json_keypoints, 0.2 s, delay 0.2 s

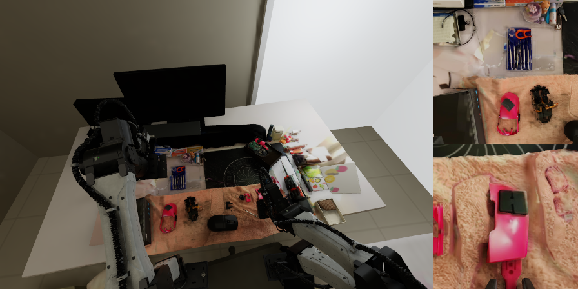R 220 -152 16, 50 2 -86, 4 -100 0, 18. L 270 258 299, 46 1 -89, 0 -100 -1, 94. Camera -49 63 804, 62 -4 -79, -9 -100 -2
{"right": {"points": [160.2, -154.0, 119.8, 219.6, -132.4, 16.0, 221.3, -170.8, 16.1]}, "left": {"points": [215.5, 256.9, 405.8, 270.5, 200.6, 298.9, 270.4, 314.6, 299.5]}}

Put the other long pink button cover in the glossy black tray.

{"right": {"points": [158.7, -154.8, 114.3, 215.6, -132.4, 9.2, 217.9, -171.8, 9.5]}, "left": {"points": [215.4, 256.9, 406.0, 270.5, 200.5, 299.0, 270.3, 314.5, 299.6]}}
